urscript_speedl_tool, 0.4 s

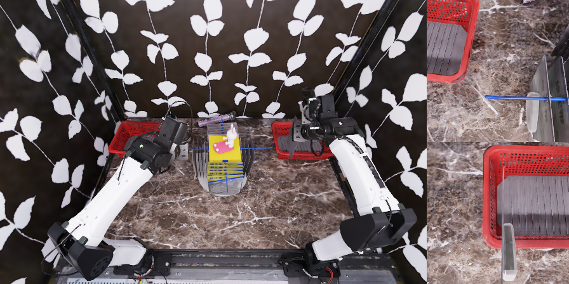R 331 581 520, 5 77 64, 100 -3 -3, 2. L -129 585 450, -2 72 70, 100 0 3, 60. Camera 874, 1 78 63, 100 -1 0

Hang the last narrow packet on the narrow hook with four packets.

speedl(in_tool([-0.103, -0.034, -0.041, 0.04, 0.00, -0.04]), a=5) # right
rq_move(255) # right
speedl(in_tool([-0.004, -0.050, -0.018, 0.00, 0.02, 0.01]), a=5) # left
rq_move(92) # left
